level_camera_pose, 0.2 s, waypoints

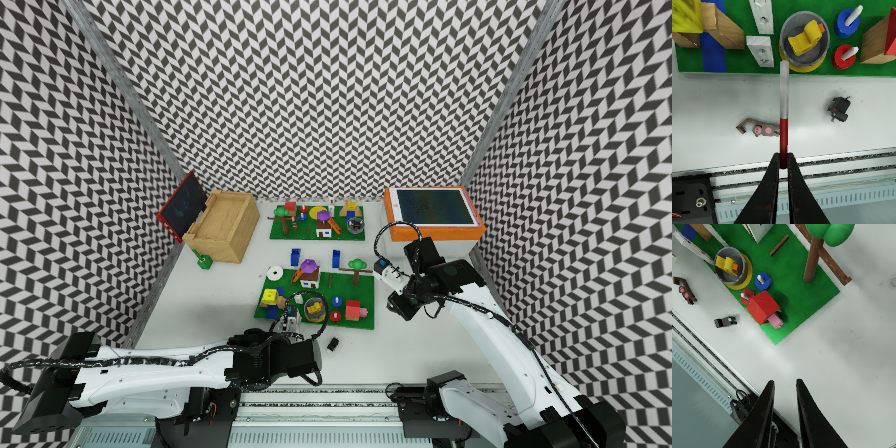R 146 642 253, -31 94 15, 71 12 70, 22. L -119 698 151, 8 93 35, 99 -4 -10, 7. Camera 795, -1 77 64, 100 1 0
R537661313469594515571512570022 L470675288508593535599496490007

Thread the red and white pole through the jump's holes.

R537661313469594515571512570021 L469678289504593538599500490000
